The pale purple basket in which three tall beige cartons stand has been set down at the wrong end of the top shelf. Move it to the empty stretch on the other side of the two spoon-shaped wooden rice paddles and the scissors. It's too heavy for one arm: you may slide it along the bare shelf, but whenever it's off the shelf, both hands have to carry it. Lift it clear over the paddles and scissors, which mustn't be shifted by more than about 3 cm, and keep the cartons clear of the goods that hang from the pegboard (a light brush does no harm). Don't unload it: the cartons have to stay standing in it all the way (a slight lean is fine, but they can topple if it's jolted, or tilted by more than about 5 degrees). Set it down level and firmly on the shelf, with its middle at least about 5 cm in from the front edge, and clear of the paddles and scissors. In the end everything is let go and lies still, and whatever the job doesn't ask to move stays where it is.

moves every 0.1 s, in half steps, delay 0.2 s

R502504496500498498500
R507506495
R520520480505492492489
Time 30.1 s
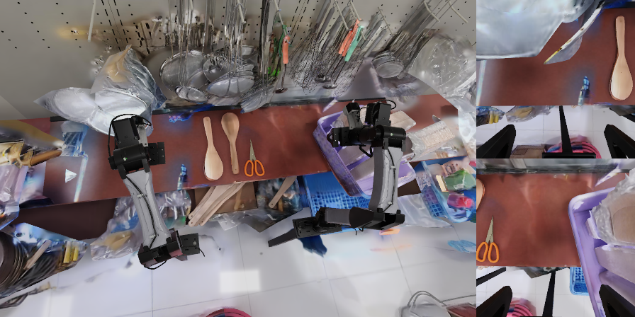C566 R624705369490588546599502517092 L451706339492590544599501516092

R533530467511484487489
R541536451518478480482
R539530451526472476488
R523512472524474482494
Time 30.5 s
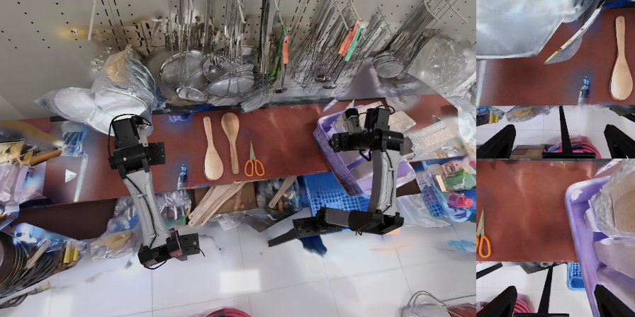C566 R627711366492590543598500517082 L451706339492590544599501516092

R522516478524472480487
R524526480526472476487
R518526480522476480494
R518522480526476476494
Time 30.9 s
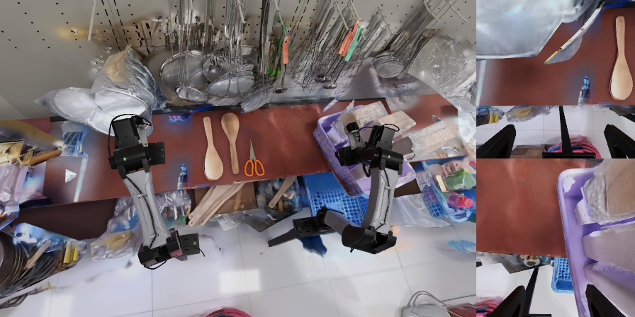C566 R635718357499587549596487526061 L451706339492590544599501516092

R523526486529474472494
R519524490522480478500
R517522493524478474500
R516518503526478474500
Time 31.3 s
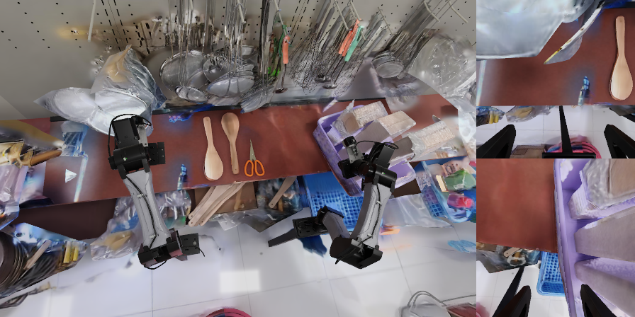C566 R639727350505583555592475530053 L451706339492590544599501516092

R516528497524482474500
R508506505520484482500
R505500516519484486500
R506500523519488488500
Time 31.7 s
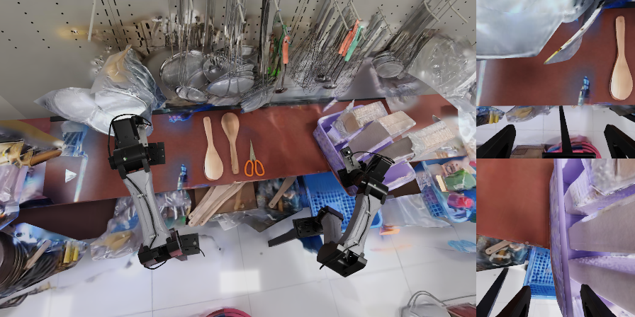C566 R643734347511579561587462533053 L451706339492590544599501516092

R504510520515490491500
R502506518515490491500
R504498520515492491500
R504496518515494491500
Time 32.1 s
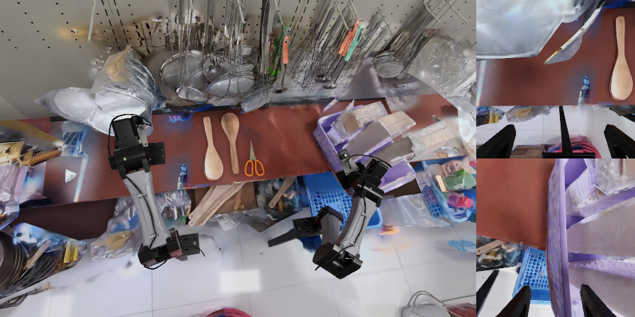C566 R644738348513576563584457534053 L451706339492590544599501516092

R503492516513494493500
R501492516512494495500
R500494518510494497500
R499496516510494497500
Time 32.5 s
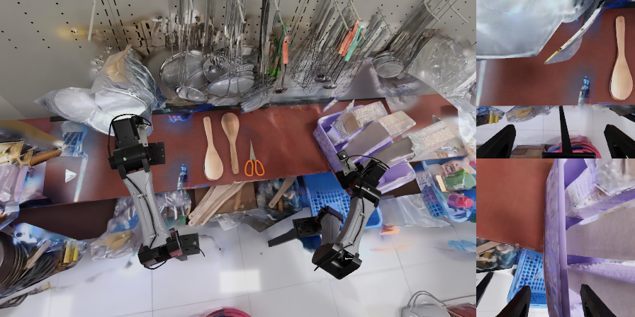C566 R645740350514574565582454534053 L451706339492590544599501516092

R497492514508494499500
R495488512508494497500
R495488512508494499500
R495486510508496499500
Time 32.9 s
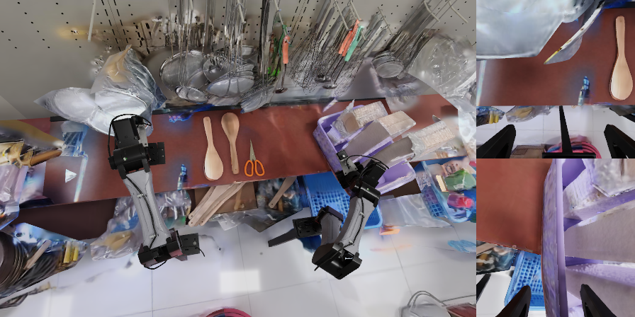C566 R646740351515573566582453534053 L451706339492590544599501516092

R497486508508496499500
R495488508508496499500
R495488508508496499500
R495488508508494499500
R495488508508496499500
R495488508508496499500
R493488507508494499500
R495490508506496499500
R493490507506494499500
R495490508506496499500
R495488508508496499500
R497488508508496499500
R497488508508496499500
R495490508506496499500
R493490507508494499500
R495488508508496499500
R495490506506496499500
R493490507506494499500
R495490508506496499500
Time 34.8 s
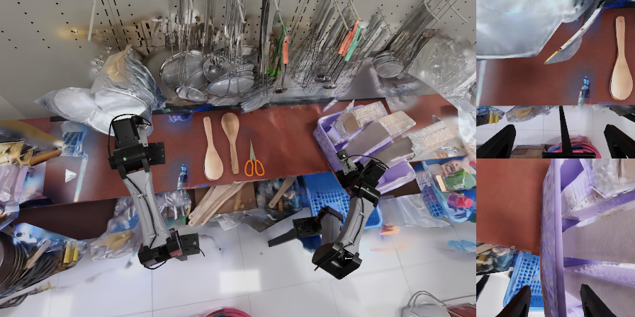C566 R646740351515573567581452533053 L451706339492590544599501516092

R495488506506496499500
R495488506508496499500
R497498514508496499500
R498508524508494499500
R499518532508494499500
R499520538510494499500
R501518538510496499500
R503512538512498497500
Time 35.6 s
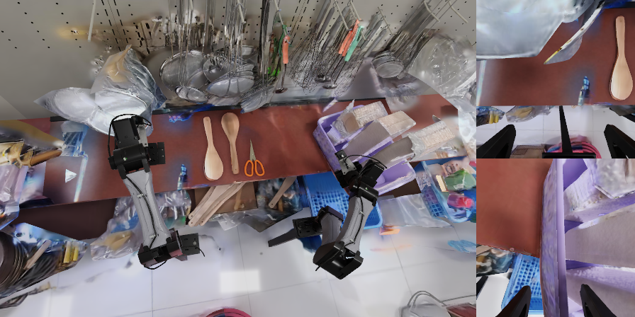C566 R646743353514572567581452534053 L451706339492590544599501516092

R505502533512498497500
R506498527512500497500
R506492521510502499500
R505492514508502499500
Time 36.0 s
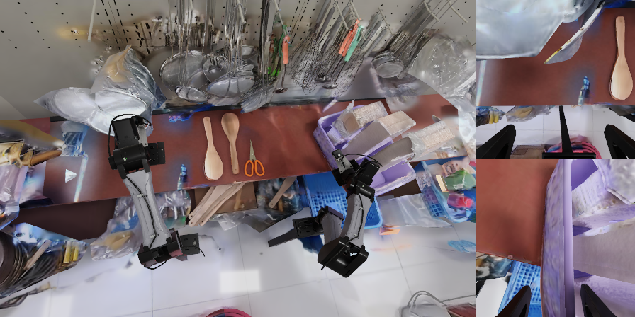C566 R646747357513571569580452536053 L451706339492590544599501516092

R503492510506502499500
R501492508
R499494508504500500460
R499494506504502500460
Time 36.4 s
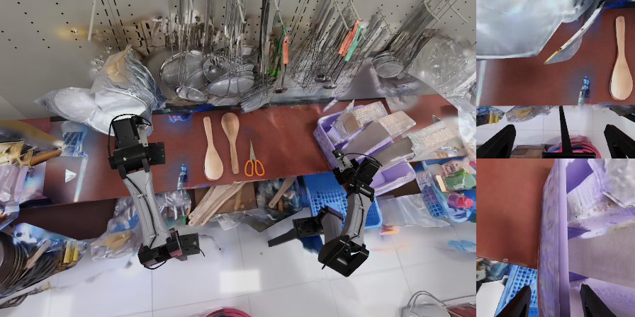C566 R646747358513570570580450535053 L451706339492590544599501516092

R501494506504502500468
R494498503502500504482
R494498503502500504482
R494498503502500504482
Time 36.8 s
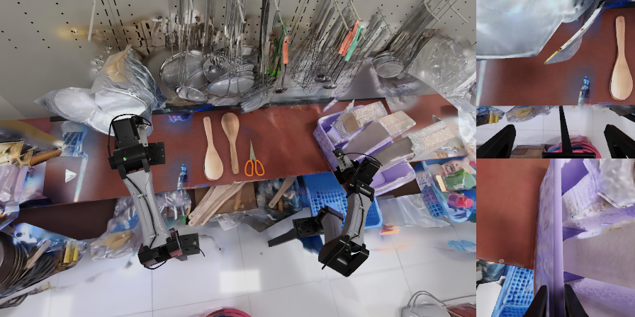C566 R647746358515569571579449534019 L451706339492590544599501516092

R492502497500500504490
R491504493498502504490
R478506496498504504490
R464508497495506506490
R442510499495506506490
R424510497495506508490
R410512498497506508490
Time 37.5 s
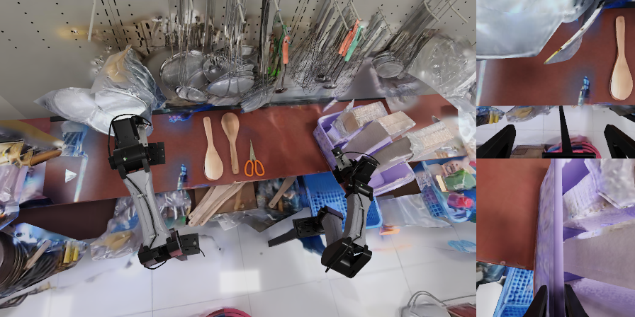C566 R645746359517570570579448532019 L451706339492590544599501516092

R404512497497506510490
R400512497497502510490
R396512499497500512490
R396508501497498512490
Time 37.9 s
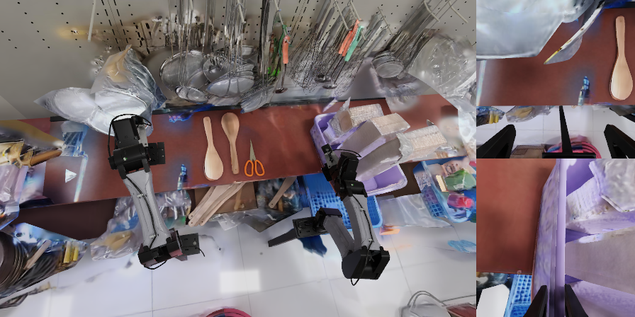C566 R635746360524569569580446526019 L451706339492590544599501516092

R392508500495496514490
R388508498495494514490
R382508495495490516490
R380510493493488515490
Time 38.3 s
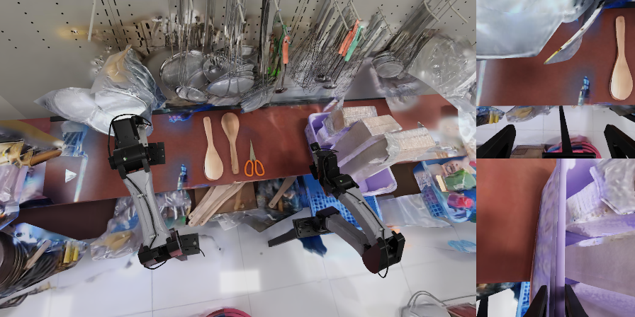C566 R623746361529567569581445519019 L451706339492590544599501516092

R376510491492488517490
R377510489492488517490
R373510486490486517490
R373512480488486519490
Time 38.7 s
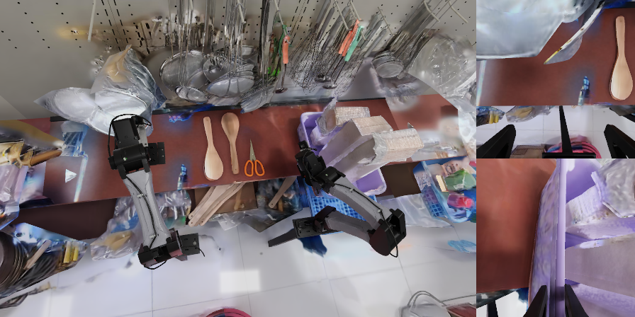C566 R613746361532566568581444516019 L451706339492590544599501516092

R372516476488486519490
R370516472486486519490
R370518470486486519490
R373518466486486517490
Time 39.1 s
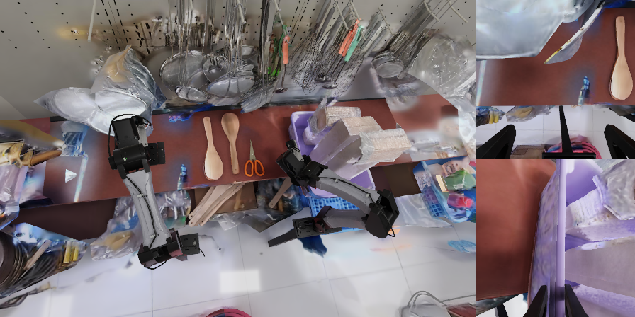C566 R599746361533564569581443515019 L451706339492590544599501516092

R379518465486488517490
R396518469484488517490
R406518469484488517490
R412518470484488517490
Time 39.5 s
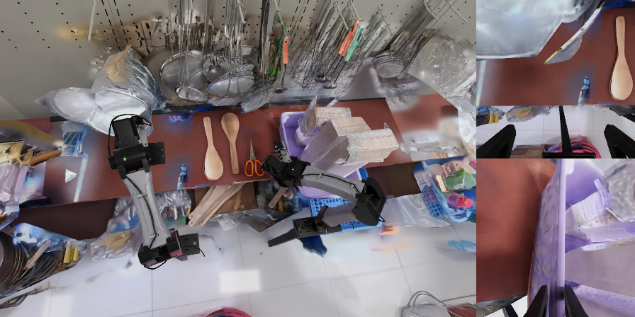C566 R587746360533564570581443515019 L451706339492590544599501516092

R412520470484488517490
R414520470486488517490
R422520471486488517490
R426520471487488515490
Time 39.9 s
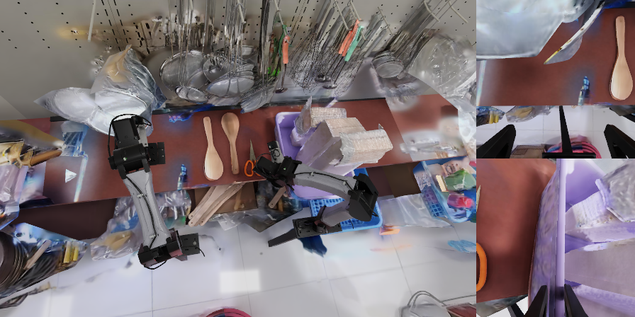C566 R582746359533564569581443514019 L451706339492590544599501516092

R426520473487488515490
R424520473487486515490
R424520473487486515490
R428520473487486515490
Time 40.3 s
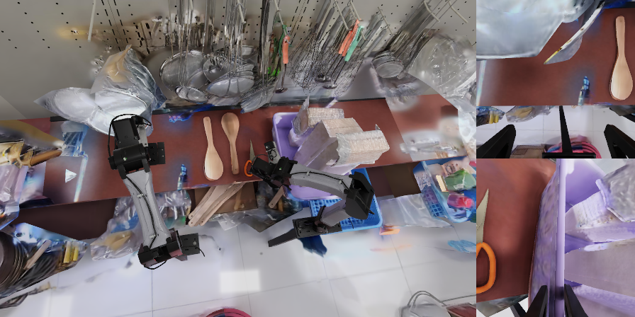C566 R579746358533565569581444514018 L451706339492590544599501516092

R428520473487486515490
R430520474487486515490
R434520476487486515490
R436520476487486515490
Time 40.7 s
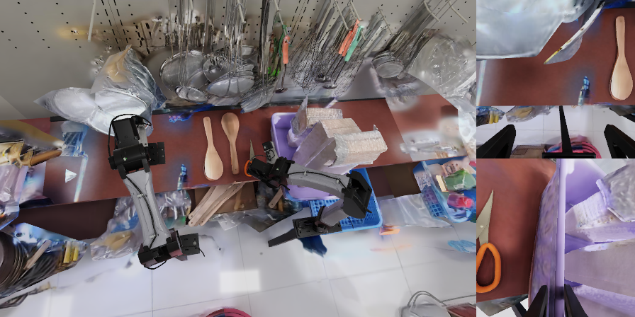C566 R577746358533565569581444514018 L451706339492590544599501516092

R436520476487486515490
R436520476487486515490
R438520476487486515490
R438520476487486515490
R438520476487486515490
R438520476487486515490
R461508484493490505535
R484496495500496498535
R502486500505498490526
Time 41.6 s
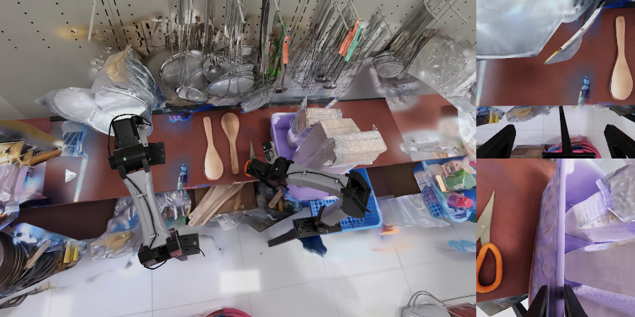C566 R576746358532565569582444514022 L451706339492590544599501516092

R533470515512506481500
R529466511512504483500
R526464504510504483500
R511450485509502487500
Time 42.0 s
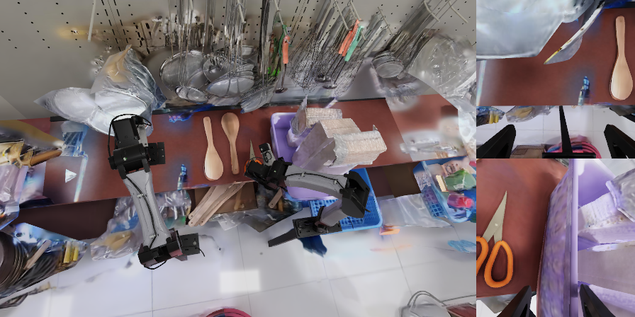C566 R574747356530566569582445517052 L451706339492590544599501516092

R501434468509502489500
R492420457511496491500
R490414453513492491500
R496412455515490489500
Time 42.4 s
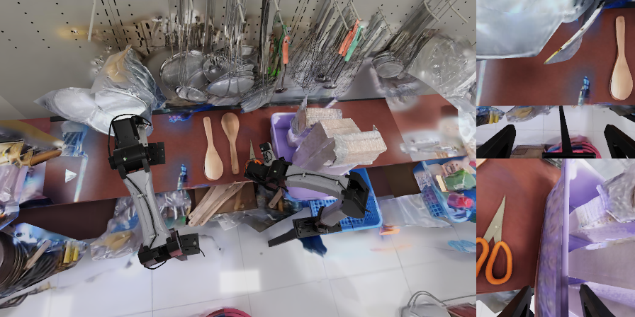C566 R572742354529565570583446516052 L451706339492590544599501516092

R510430473513494487500
R510424479515492491500
R508414481518488496500
R496396476522482502500
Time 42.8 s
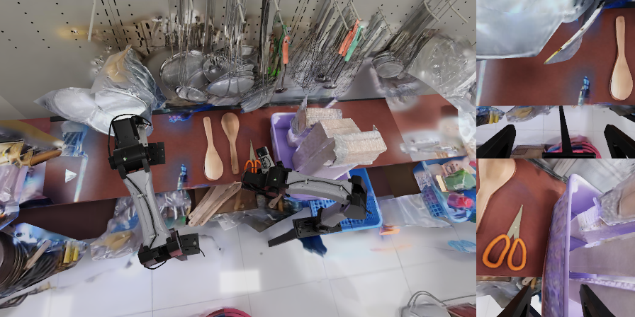C566 R567733347523564574583447519052 L451706339492590544599501516092

R502408482520484502500
R509400487520486504500
R511394489522484504500
R503382484524478506500
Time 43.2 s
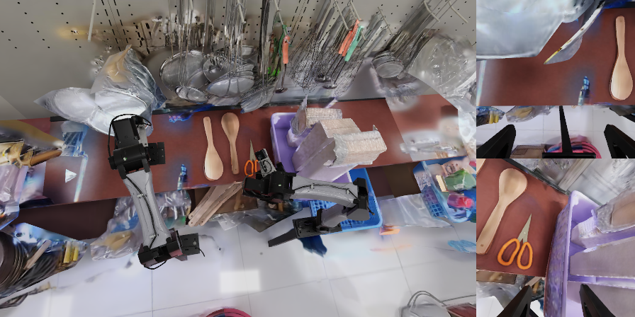C566 R563724343515561578583450524052 L451706339492590544599501516092

R511402489520482502500
R515400493520484502500
R514396495520484502500
R511384491522480506500
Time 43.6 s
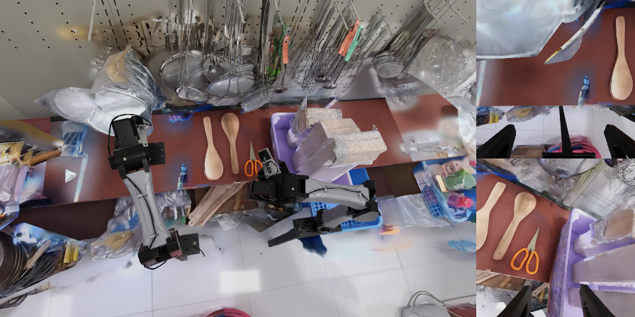C566 R560713340502557582585456528052 L451706339492590544599501516092

R519404494520484504500
R524402498520486506500
R524398500519488508500
R518382498521486512500
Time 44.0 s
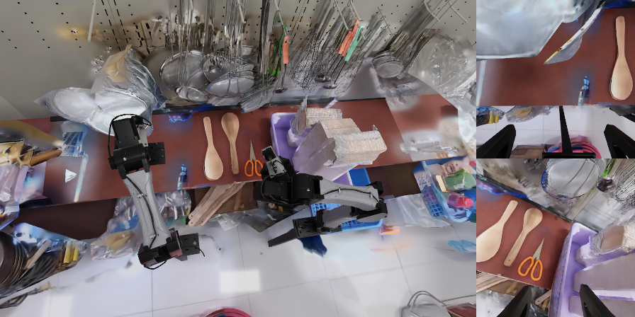C566 R558702338492554584586461534052 L451706339492590544599501516092

R528374503521486516500
R537376507521488516500
R541378510518490518500
R547382516516494520500
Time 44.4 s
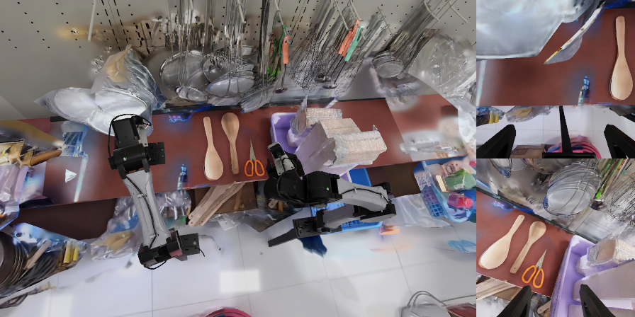C566 R558689337481549585586466539052 L451706339492590544599501516092

R550386521514496519500
R556394525512498519500
R568404528510500519500
R574414529506500519500
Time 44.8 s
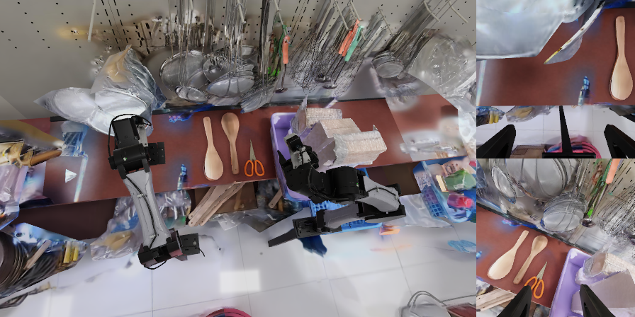C566 R562675338472543586586472542052 L451706339492590544599501516092

R576420527504500518500
R580430527502500520500
R582440526500502518500
R584448524500502518500
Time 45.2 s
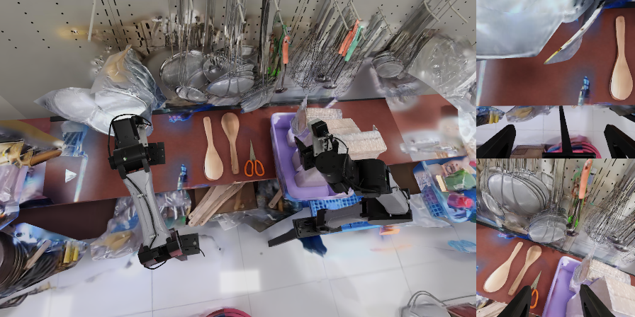C566 R573661344471537588590479538052 L451706339492590544599501516092

R555458511501498514500
R558466507501500514500 L502500498
R561468510501502514500 L506500499
R579466517501510514500 L508498497
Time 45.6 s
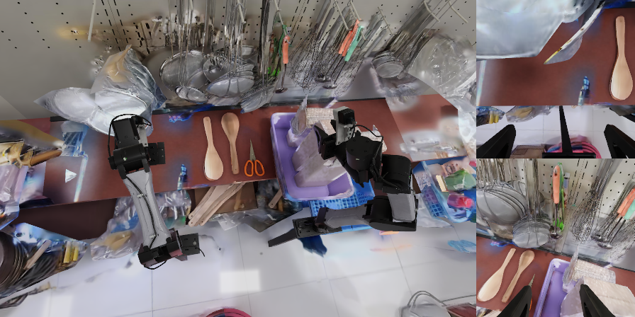C566 R584656349474536590593486533052 L451706339492590544599501516092

R587462512503512516500 L527496490502502496500
R586464508505512516500 L544494484505502492500
R568474500503506512500 L546492480505502492500
R558476497503506510500 L563490474507502489491
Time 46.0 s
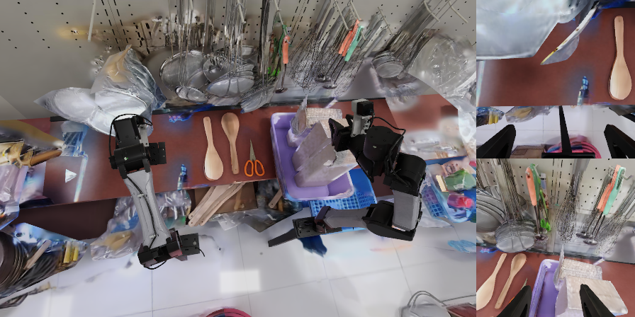C566 R595653354481536591597491524052 L452706340492590544599501515092

R556476499505506511500 L577490473508502483491
R550480499505506509500 L575496475506502482495
R553482497505506509500 L578498481504502478494
R549480496505506509500 L586502486500502474494
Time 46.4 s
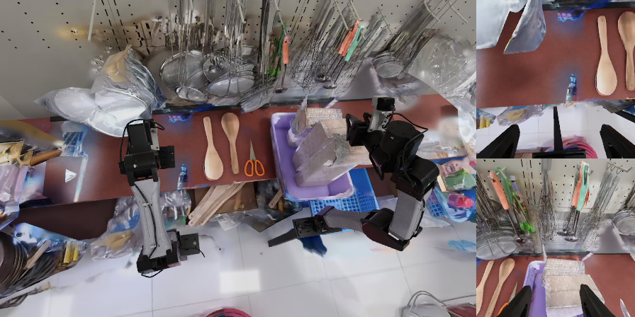C566 R610652357493537593599496509052 L462705337498588547599497511084

R544480498507506507500 L581504491500502476500
R541480496507504507500 L583504497500502474493
R545482496508506505500 L584504502501502472493
R541482496508506505500 L580502507500502474500
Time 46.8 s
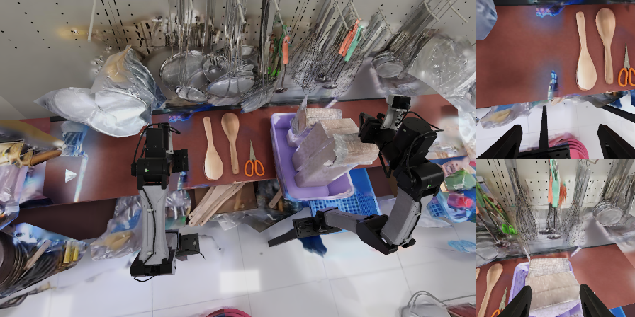C566 R621653359503539592600499498052 L475706335507588547599488507077

R540484498508504505500 L583502514500500474494
R544488502506504505500 L587506518498500474494
R540490504506502503500 L578510521498500476500
R539496508504500502500 L580516525494498477494
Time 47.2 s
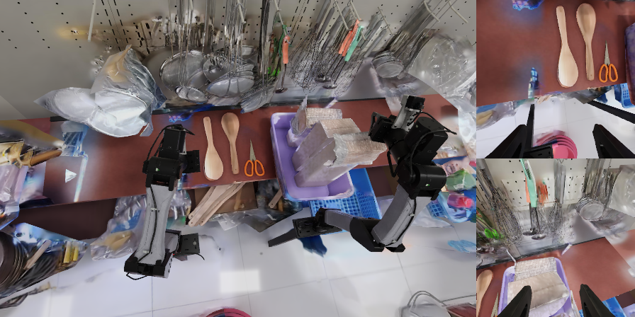C566 R631653359511540591599502488052 L485707336516588545598480504069

R543502512502500504500 L584516530494498477494
R543504514502500504500 L580514527496498480500
R545512516502496504500 L578516527496496480495
R551522519499494506500 L578516525496496482495
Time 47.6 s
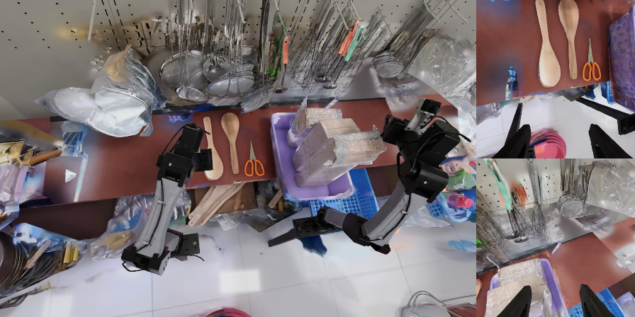C566 R643654357521541589597505475052 L499710338525587542596471502061

R557522517499494506500 L580518525498496482500
R551524517499488506500 L580520525497496484500
R547532518499484506500 L576520527497494484500
R545538514497482508500 L576518529499494486500
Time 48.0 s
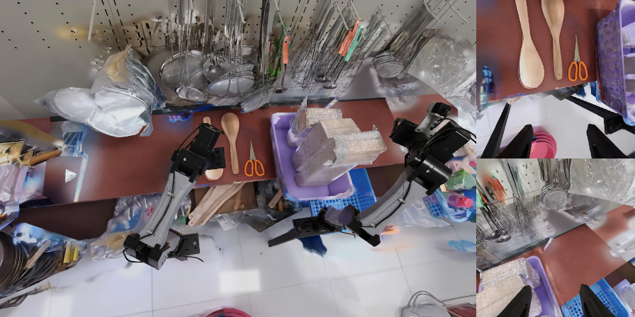C566 R655660358524547585594510468052 L511713341532586539594465502057

R523520514502482502500 L554514523499494488500
R519530514501478506500 L554514521501492490500
R517546510499478508500 L558516521501492490500
R530560507497478512500 L572522523501494490500
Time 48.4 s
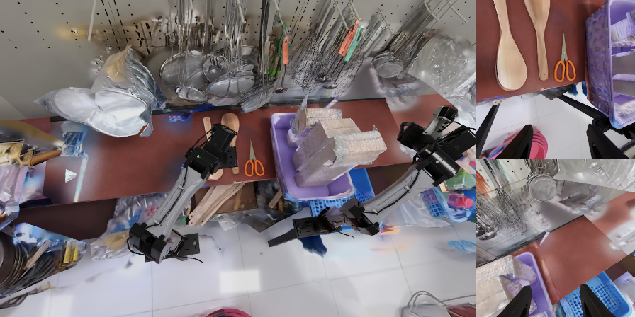C566 R665668359520553583594514468052 L522716343537585538591459504057

R517542512497480508500 L552520523501494494500
R509546513497478510500 L550522525503490494500
R499556510497476512500 L554520525503490492500
R503574506492474517500 L568524524503490492500
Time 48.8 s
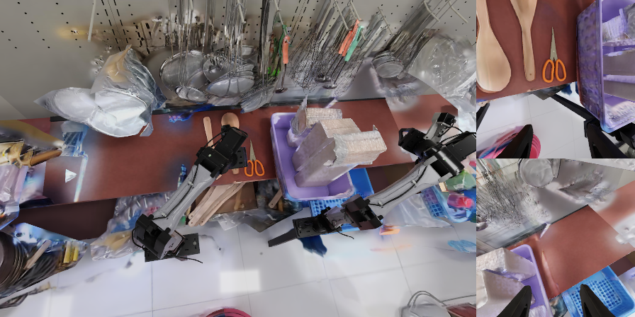C566 R670677359514557581594519471052 L530718344540584536590456504057

R501556506495478514500 L552522523503492494500
R493560507495476516500 L550522525505490494500
R481566506492474517500 L554520525507488493500
R477580506490472521500 L566526524507490493500
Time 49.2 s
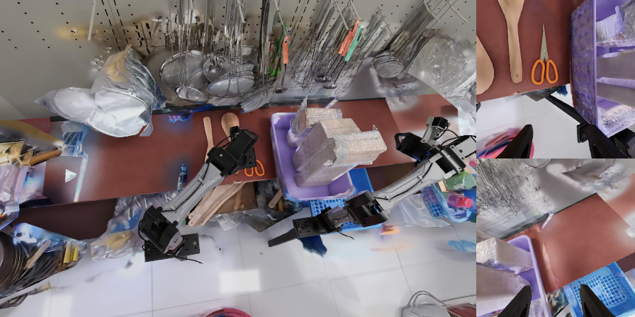C566 R674688361503562578595523478052 L540722346542583536588453506057

R481562506492478519500 L552524521505492494500
R475564506492478519500 L552526523505490494500
R467564507492474519500 L556526525507488493500
R461578509488470523500 L568532524507488493500
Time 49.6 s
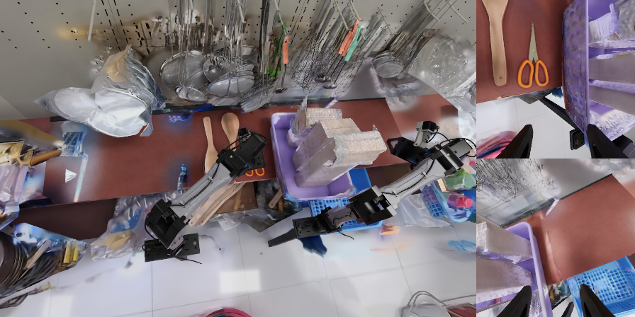C566 R674699361493567574595528484052 L548725347543582538587451507057

R455584510486468525500 L574540527507488493500
R445584513484466527500 L574542531509486493500
R443572509486468523500 L565536532511486493500
R441570505482468524500 L557534535511488493500
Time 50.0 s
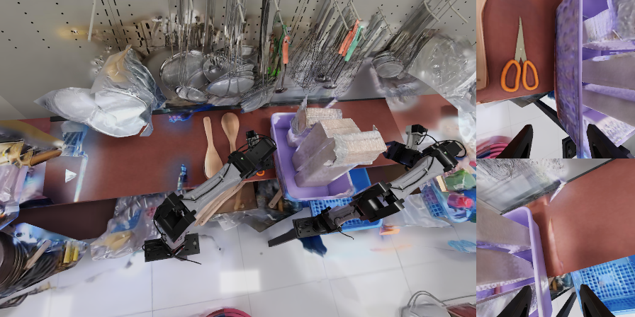C566 R672712363480572566594534492052 L558731349544581539585448510057

R438572500478468526500 L549532539509490493500
R442562497480472524500 L537526537509492495500
R441558489476474526500 L525516530509494495500
R441548485476478524500 L518502524509494495500
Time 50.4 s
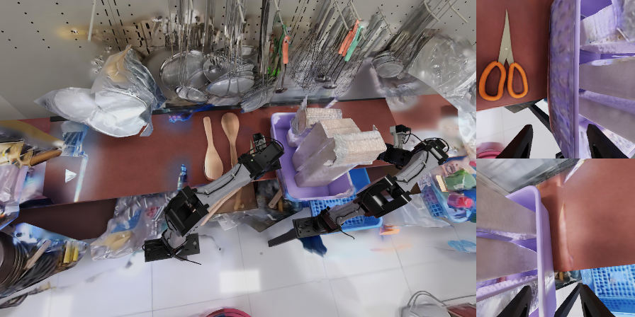C566 R666723366464575556591542502052 L566738352544579542584447512057

R441542483476478526500 L514496519508494497500
R449532481480482522500 L511500517506496499500
R455524482482486520500 L509502513504496498500
R455520482484490519500 L509500513504496498500
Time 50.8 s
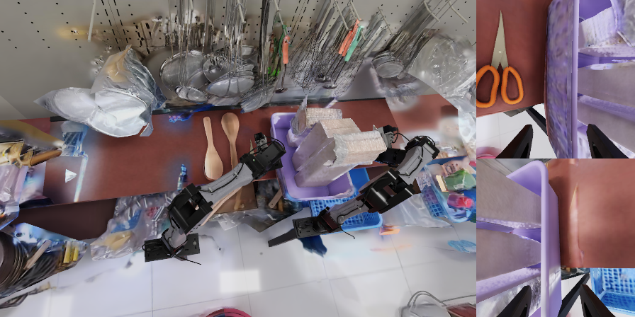C566 R662730366455576547588548507052 L568740354545578543583446512057

R453520484484490519500 L509498513504496498500
R457520486484492519500 L509500513504496498500
R461518486486492519500 L509500513504496498500
R465514487486494517500 L509500513504496498500
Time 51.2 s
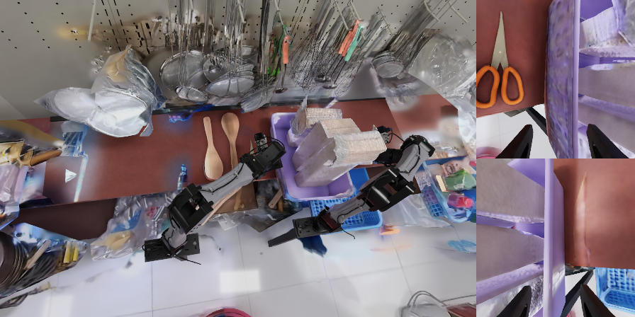C566 R658734366450576541585551509052 L568740354545578543583446512057

R467514489489496515500 L509498513504496498500
R468514493491496513500 L509500513504496498500
R472510493493498513500 L507498511
R478506494493498511500 L507494511506498499500
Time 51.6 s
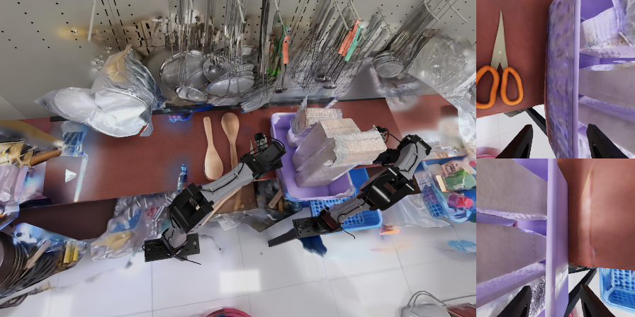C566 R656736366447576538584553509052 L568740354545578543583446512057

R482502494495500510500 L507492509
R482500494495500510500 L505494509
R482502494495500510500 L505494509
R482500494495500510500 L505494507
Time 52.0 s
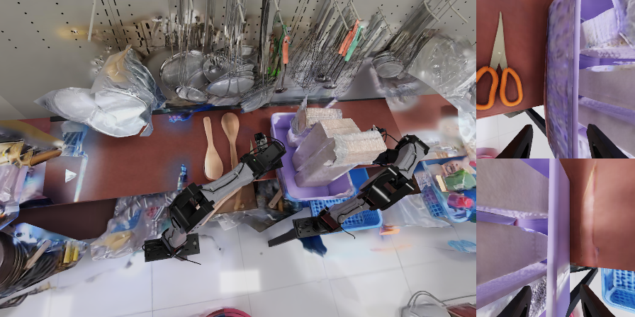C566 R655737366446576537583554510052 L568741354545578544583445512057

R480500494495500512500 L505494507
R480498494493500511500 L505496507
R481498492493500511500 L505496507
R481498492495500512500 L505496507
R481498492495500512500 L505496507
R481498492495500512500 L505496507
R480498494493500511500 L505496507
R480498494493500511500 L506498505
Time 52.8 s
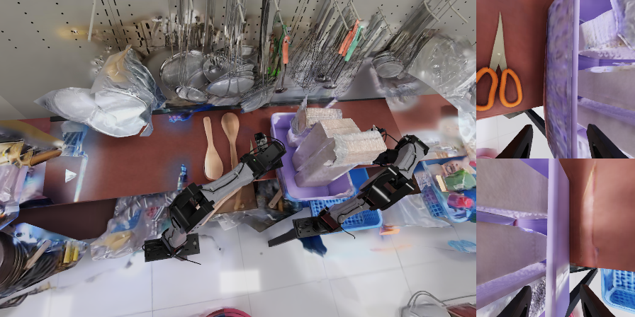C566 R655737366446576537583554510052 L568740355545578545583445512057

R482498494495500510500 L506496505
R483498492495500510500 L506498505
R483498492495500510500 L506498505
R485498493495500510500 L506498505
R484496495495500510500 L506498505
R484496495495500510500 L506498503
R484496495495500510500 L504498502
R484496495495500510500 L504496502
R484496495495500510500 L502494502
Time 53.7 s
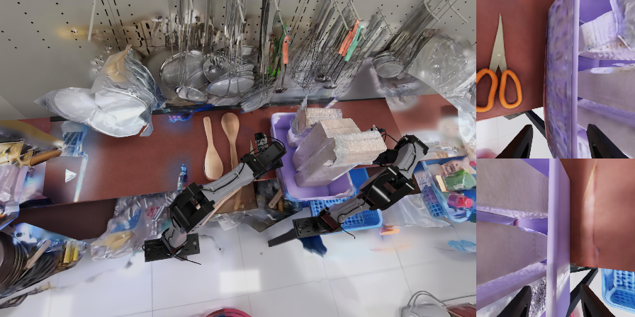C566 R655738366446576537583554510052 L569741355544577545583445512057

R485496493495500510500 L502494502
R486496495495500510500 L502496502
R490498495497500508500 L502496502
R492498497497500506500 L502494502
R492496499 L502496502
